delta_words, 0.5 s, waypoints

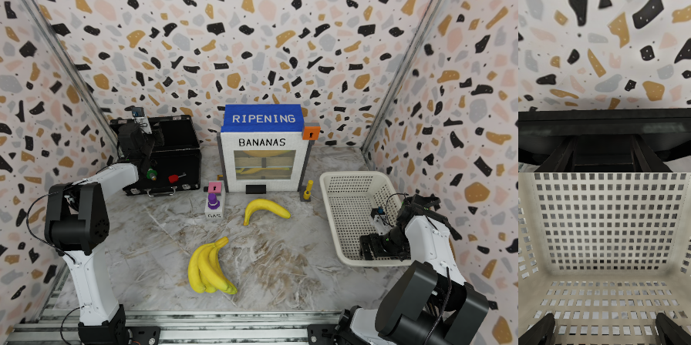R 370 706 266, -1 100 7, 100 1 2, 95. L -393 572 699, -10 12 99, 99 -1 10, 51. Camera 795, 1 77 64, 100 -1 0

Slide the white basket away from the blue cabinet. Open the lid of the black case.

R near 1 tipaway 0 L left 5 up 5 away 7 tipleft 1 close 1
